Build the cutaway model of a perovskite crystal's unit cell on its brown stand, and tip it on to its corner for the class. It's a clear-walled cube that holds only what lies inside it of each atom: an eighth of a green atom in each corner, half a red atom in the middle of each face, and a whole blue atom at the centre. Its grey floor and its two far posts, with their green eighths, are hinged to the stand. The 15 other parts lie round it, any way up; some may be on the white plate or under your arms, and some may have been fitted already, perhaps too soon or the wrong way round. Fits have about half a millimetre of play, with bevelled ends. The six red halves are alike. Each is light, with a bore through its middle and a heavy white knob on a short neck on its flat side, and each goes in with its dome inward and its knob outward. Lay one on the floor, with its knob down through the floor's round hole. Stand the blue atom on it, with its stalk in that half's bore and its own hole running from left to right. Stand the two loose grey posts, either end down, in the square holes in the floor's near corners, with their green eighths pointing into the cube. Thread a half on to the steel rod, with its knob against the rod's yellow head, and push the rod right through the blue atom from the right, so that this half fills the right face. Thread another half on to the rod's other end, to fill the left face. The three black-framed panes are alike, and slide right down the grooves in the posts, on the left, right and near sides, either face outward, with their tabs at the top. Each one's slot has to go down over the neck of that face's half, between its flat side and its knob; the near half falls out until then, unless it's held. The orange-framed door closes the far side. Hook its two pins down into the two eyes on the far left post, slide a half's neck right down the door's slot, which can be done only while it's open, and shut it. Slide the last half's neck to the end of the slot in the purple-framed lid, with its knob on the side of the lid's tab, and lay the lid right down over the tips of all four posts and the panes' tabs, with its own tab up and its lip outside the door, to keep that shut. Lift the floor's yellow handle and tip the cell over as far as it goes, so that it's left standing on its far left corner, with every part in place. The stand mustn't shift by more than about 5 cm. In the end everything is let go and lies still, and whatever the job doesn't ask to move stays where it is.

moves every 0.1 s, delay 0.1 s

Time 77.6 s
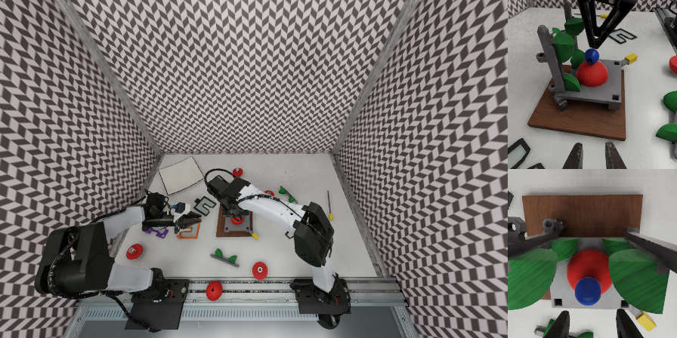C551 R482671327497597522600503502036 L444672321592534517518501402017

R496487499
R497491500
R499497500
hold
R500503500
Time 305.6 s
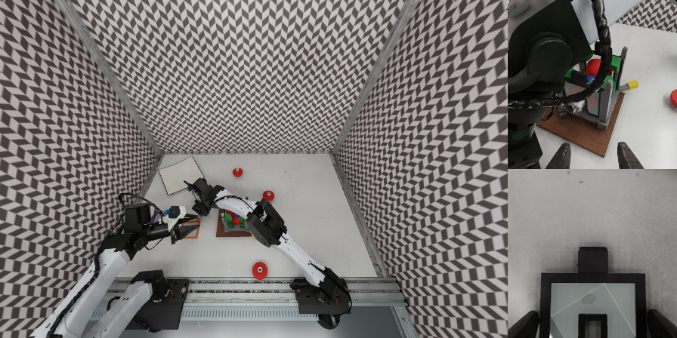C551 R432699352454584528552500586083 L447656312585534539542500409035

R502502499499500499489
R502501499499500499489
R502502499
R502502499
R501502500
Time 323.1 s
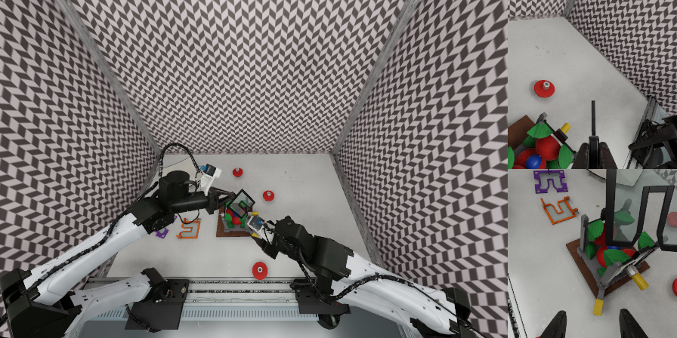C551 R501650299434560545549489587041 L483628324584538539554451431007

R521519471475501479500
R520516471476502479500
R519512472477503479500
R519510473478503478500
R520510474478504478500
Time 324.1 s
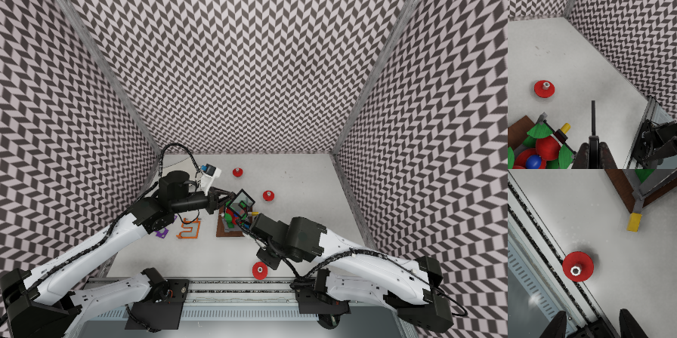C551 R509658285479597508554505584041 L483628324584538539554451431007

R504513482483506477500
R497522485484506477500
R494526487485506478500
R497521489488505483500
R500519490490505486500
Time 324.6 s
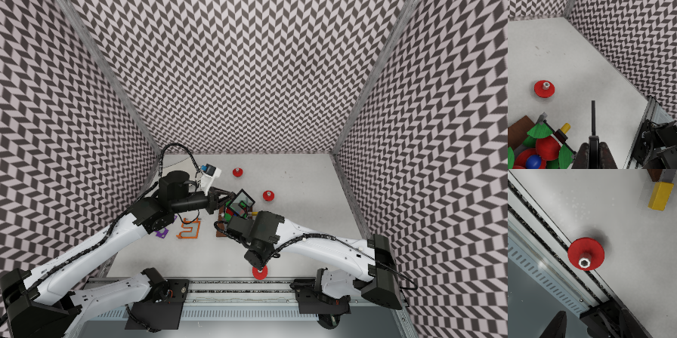C551 R504667282503600494559503580041 L483628324584538539554451431007

R503515490492504489500
R502516491493503489500
R502516492493502489500
R502514493494502490500
R503511493494502492500
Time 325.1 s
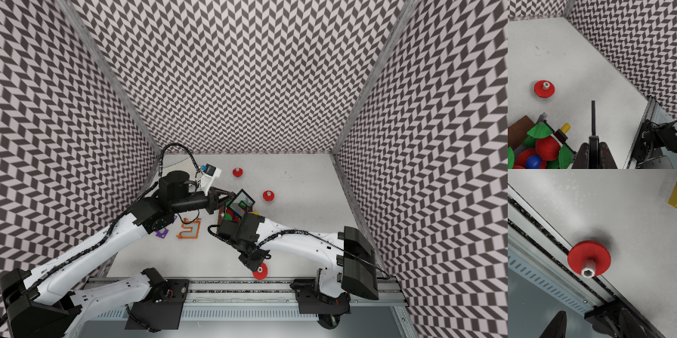C551 R503673281511599489561502579041 L483628324584538539554451431007

R503508493495502493500
R504508493495502492500
R505509492494502491500
R505509492494502491500
R506505493495501493500
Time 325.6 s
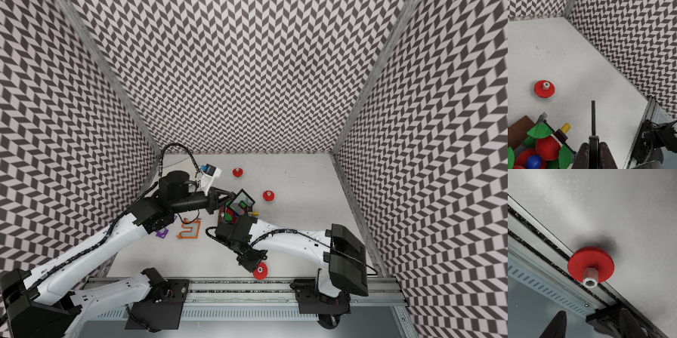C551 R502677281515598488562501578041 L483628324584538539554451431007

R506502493495501494500
R507500493496501495500
R507500493496501494500
R508500493496501494500
R508499493495501494500
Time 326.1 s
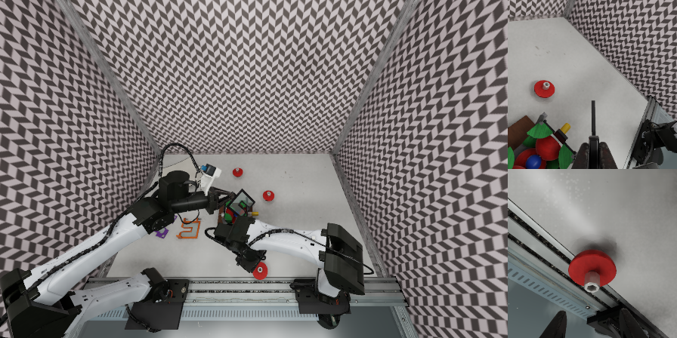C551 R501678280515598487562501578041 L483628324584538539554451431007

R508499494496501494500
R508499495497501495500
R506499497498501496500
R504499498
R502500500
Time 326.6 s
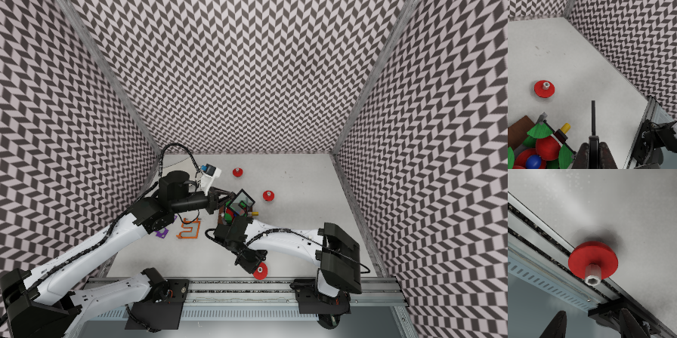C551 R503677279520597484563500578041 L483628324584538539554451431007

hold
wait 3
R498508501501500502500
R495515500502500504500
R498522499502500504500
R501524497502500503500
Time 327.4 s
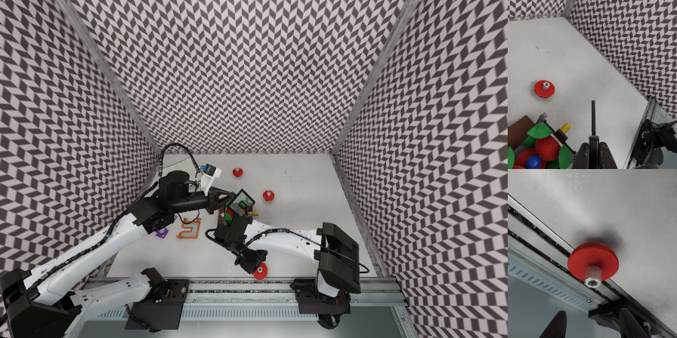C551 R503679279519597484563500578041 L483628324584538539554451431007

R500522496502500503500
R498518497502500503500
R497513499502500504500
R499511499501500503500
R500511498
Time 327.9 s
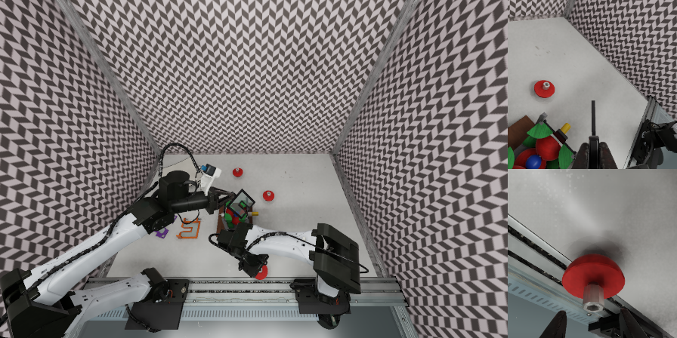C551 R505687278519597484563500577041 L483628324584538539554451431007

R502511498
R502510498
R502509497500499501500
R502508497
R502507497500499500500
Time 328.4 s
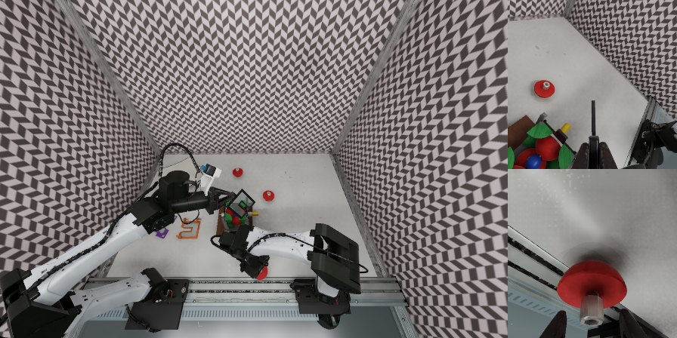C551 R506689277519597484563500577041 L483628324584538539554451431007

R502506497
R501505498
R501505498
R502505498
R501504498
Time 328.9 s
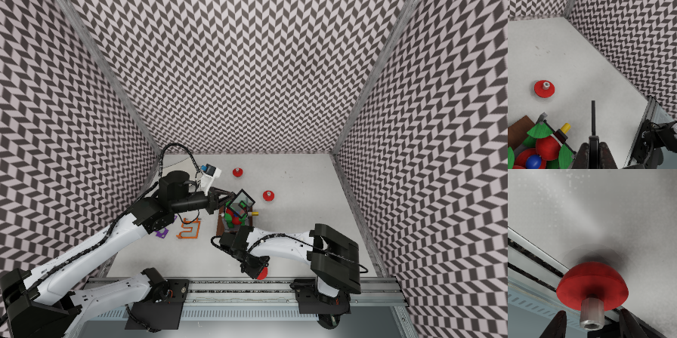C551 R506690277519597484563500578041 L483628324584538539554451431007

R501502499
hold
hold
hold
hold
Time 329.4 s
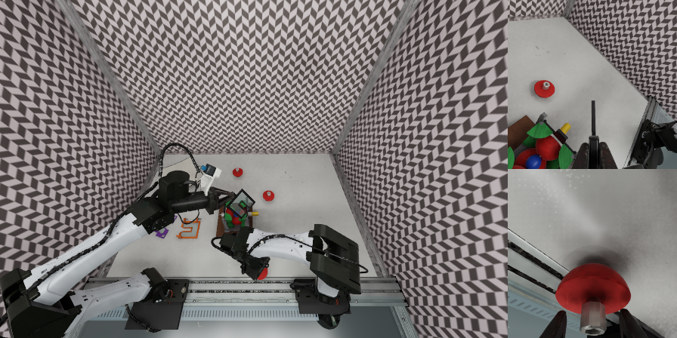C551 R506691276519597485563500578041 L483628324584538539554451431007

R500500500500500500467
R500500500500500500467
R500500500500500500483
R500500500500500500490
R500500500500500500490
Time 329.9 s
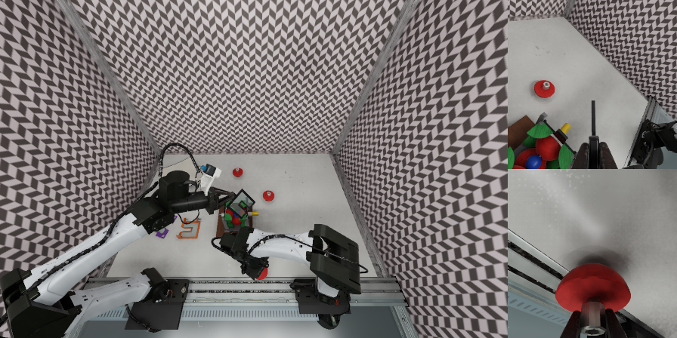C551 R506691276519597485563500578018 L483628324584538539554451431007

R500500500500500500490
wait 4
R500492500
R500483500
R500475500
R499468500
R499464500
R501462500
R505458502504502500490 L500501499501502502493
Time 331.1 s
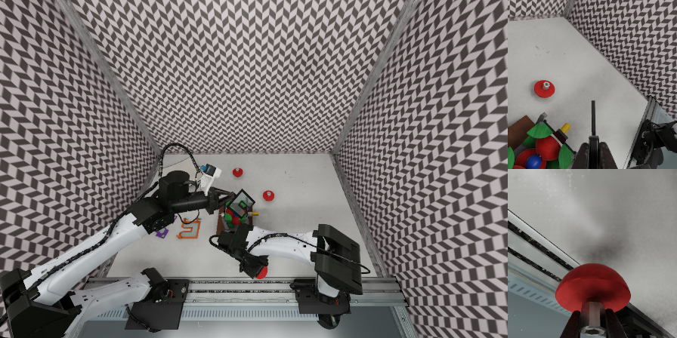C551 R505685277520597484563500578018 L483628324584538539554451431007

R508454505508504499490 L499503499503503505493
R508450512516507500490 L500503498505506509493
R508448518522509501490 L500504497506509512493
R506456523526511502490 L500501496506511513493
R504464525527513503490 L500499494506511512493
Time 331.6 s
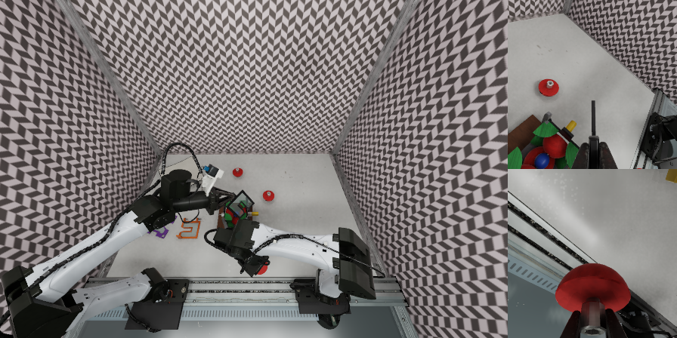C551 R505669279517599498568490573018 L483630325583543537553461425007

R501473527528514504490 L499498492505511511493
R496477528529515506490 L500499492504511510493
R491479528530515510490 L500498492503511509493
R486480529530515513490 L500498492502511508493
R482482528531515515490 L500497491502510508493
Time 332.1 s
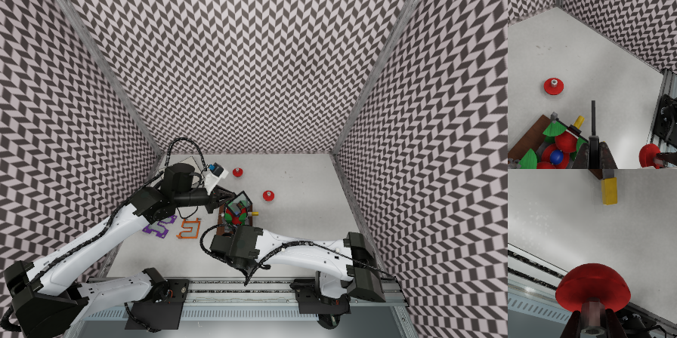C551 R505665285517596522576474559018 L483629324581548532549472418007

R482486528530515516490 L499497491502510507493
R482489525530515517490 L499497491502510507493
R481489525530515519490 L499497491501510507493
R478488523529515521490 L499497491501510507493
R477487522529514522490 L499497490501510506493
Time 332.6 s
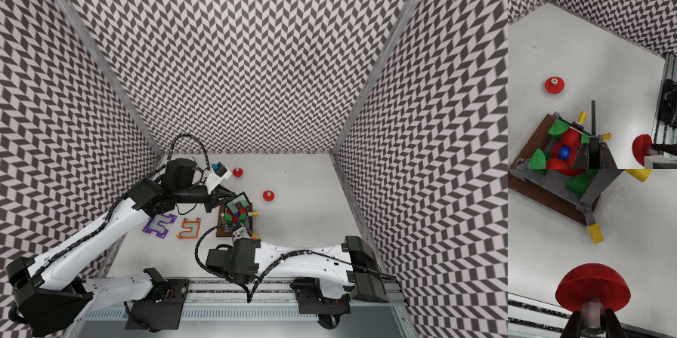C551 R499665290509588547587470539018 L483627323580553528543481412007

R477486521528514523490 L499498490501510506493
R477487519527513524490 L499498490500510506493
R476488517526513524490 L499498490500510505493
R476489515526512525490 L498498489500510505493
R476490514525512526490 L498499488500510505493
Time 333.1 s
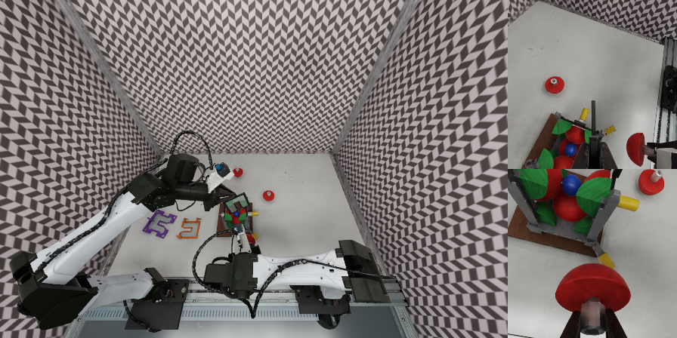C551 R492666293499573569597483519018 L483626322579557522535489407007

R477489512525511527490 L498498489500510505493
R477488511524511528490 L498499489500511505493
R477487510524510529490 L498500488500511505493
R478487509523509530490 L498501488500511505493
R479487508522509531490 L498501487500511505493
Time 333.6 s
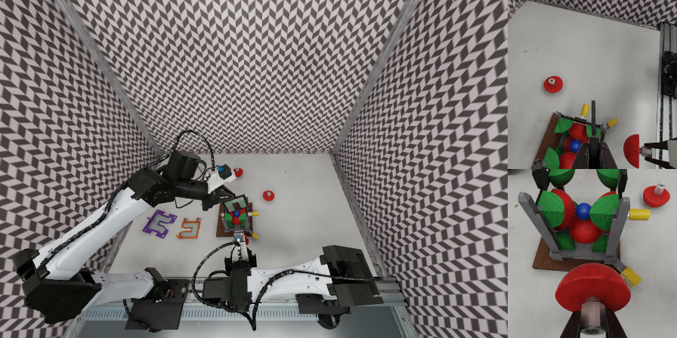C551 R487668294491558581600503509018 L483625321577561518527495404007

R480489507521509532490 L498502488500512505493
R481490506521509532490 L498503487499512505493
R484494507519508529490 L498504488499512505493
R487495508518508526490 L498504488499512504493
R490496511516508524490 L498505488498511504493
